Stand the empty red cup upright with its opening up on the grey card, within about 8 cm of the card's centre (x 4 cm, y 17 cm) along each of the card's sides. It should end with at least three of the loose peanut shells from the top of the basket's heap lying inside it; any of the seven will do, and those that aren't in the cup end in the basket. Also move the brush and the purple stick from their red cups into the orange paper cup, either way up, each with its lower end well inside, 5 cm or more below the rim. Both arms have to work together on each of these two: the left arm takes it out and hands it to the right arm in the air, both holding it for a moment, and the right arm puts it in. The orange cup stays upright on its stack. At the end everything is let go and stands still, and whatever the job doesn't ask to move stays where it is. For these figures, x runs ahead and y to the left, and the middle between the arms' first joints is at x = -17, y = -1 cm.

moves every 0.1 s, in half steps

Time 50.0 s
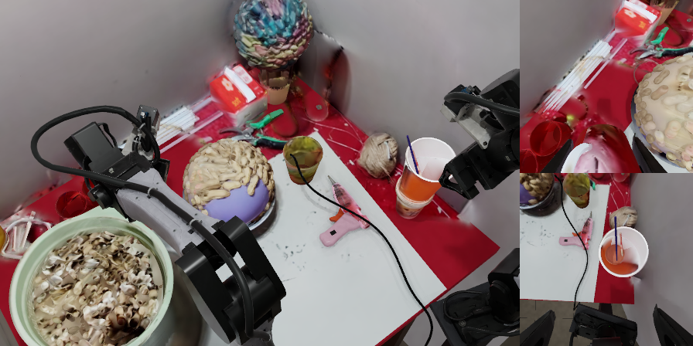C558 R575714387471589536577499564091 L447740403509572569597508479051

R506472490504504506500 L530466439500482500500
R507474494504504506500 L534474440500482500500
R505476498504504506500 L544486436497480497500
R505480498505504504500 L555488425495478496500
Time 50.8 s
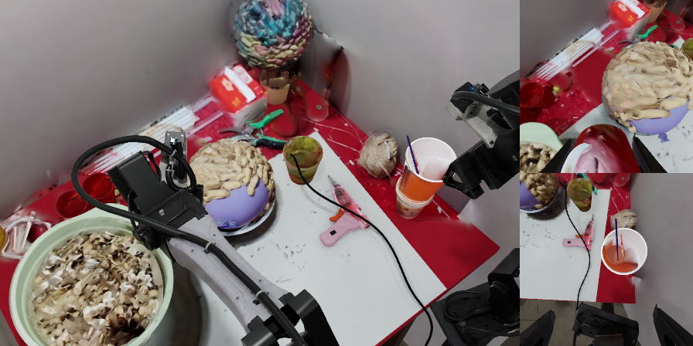C558 R576711386469587538578500563091 L462735386499573568600506495051

R502496501 L547500456498482499500
L545506455497478497500
L554516450495478496500
L566518442495476496500
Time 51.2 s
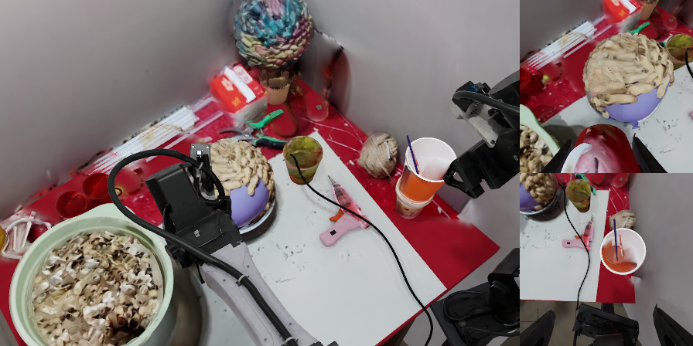C558 R576711386469587539578500562091 L473735380496573568600505501051

L543510455497478497500
L539514455497474497500
L545526451495472496500
L554530444495470496500
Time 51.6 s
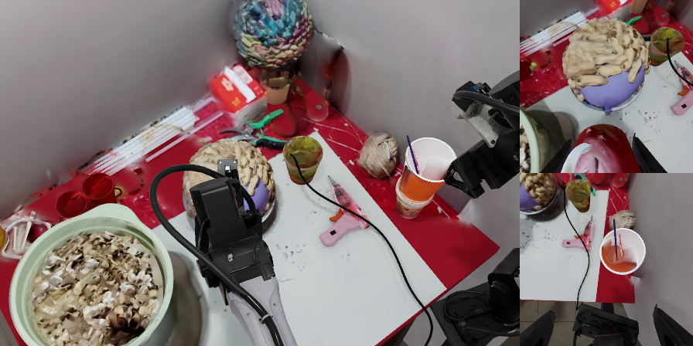C558 R576711386470587539578500562091 L484736374494574567600503506051

L539544451496464499500
L523564457494458498500
L503558465496460499500
L485566477498462499500
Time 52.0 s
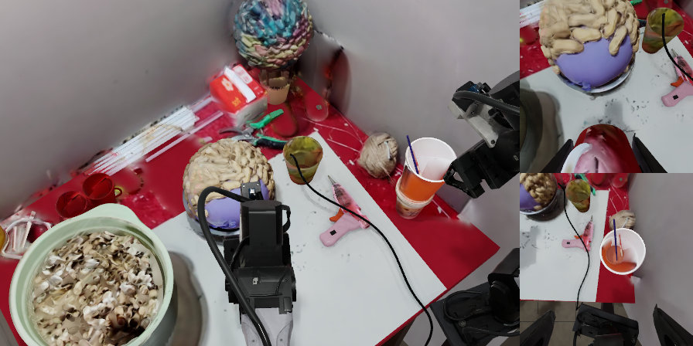C558 R576711386470587539578500562091 L492744368489576564599501517051

L479570488502464501500
L483584489498468499500
L485558488499476502500
L485552490499480502500
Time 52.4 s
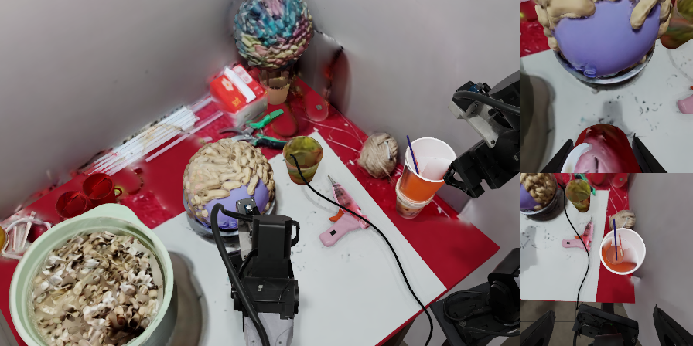C558 R576711386470587539578500562091 L492755367482576562596499528051

L485550494501484503500
L486556492499486504500
L487552490497488503500
L488534491497490503500
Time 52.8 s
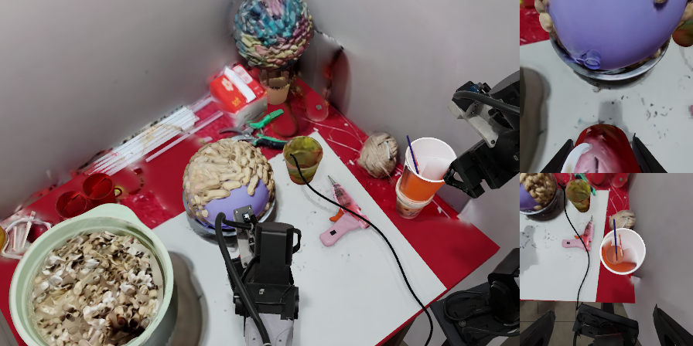C558 R576711386470587539578500562091 L491762368480577561594498533051

L488528491499492504500
L490526494500494504500
L490530492499494504500
L491528490498494506500
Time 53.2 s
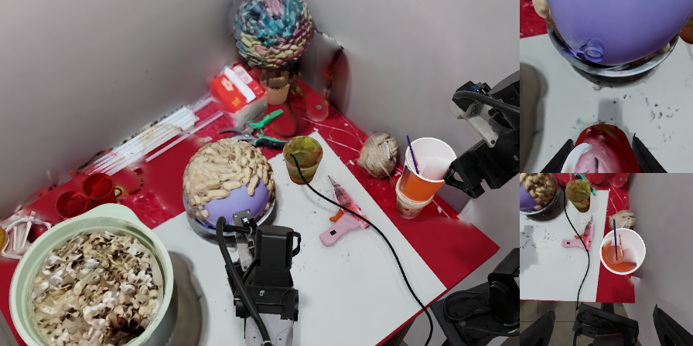C558 R576711386470587539578500562091 L491765368479577561594498534051

L490526492498494506500
L490524492500496504500
L490524492500496504500
L490520492499496504500
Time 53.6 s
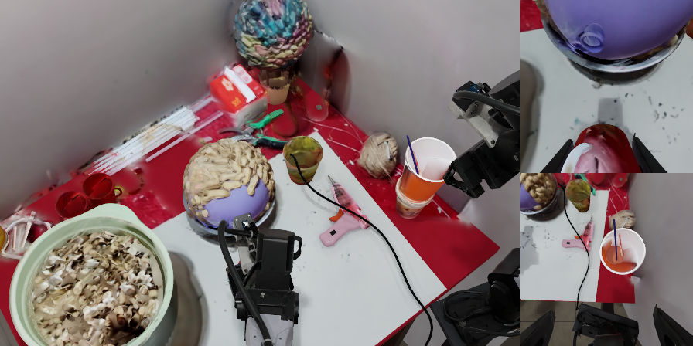C558 R576711386470587539578500562091 L491768368479577561594498535051

L490512492499496504500
L490510492499496504500
L490508494
L490508494500496504500
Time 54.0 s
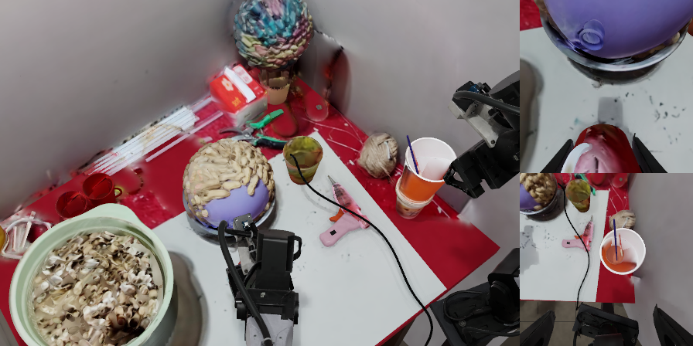C558 R576711386470587539578500562091 L491769367479577560594498535051

L490508492
L491506495
L493500497
L496498500
